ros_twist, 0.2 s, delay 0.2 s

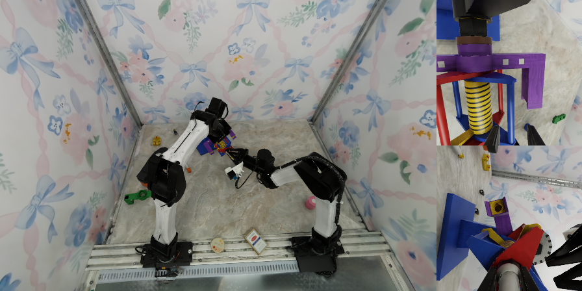R 396 32 149, 60 80 -6, -7 12 99, 21. L 444 54 218, 41 -37 -83, 40 -75 53, 24. Camera -123 113 859, 62 -3 -78, -5 -100 1

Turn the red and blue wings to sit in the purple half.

right_twist: {linear: {x: 0.000, y: 0.000, z: 0.000}, angular: {x: 0.00, y: 0.00, z: 0.00}}
right_gripper: {position: 0.000}
left_twist: {linear: {x: 0.016, y: -0.008, z: -0.023}, angular: {x: 0.00, y: 0.00, z: 0.00}}
left_gripper: {position: 0.024}
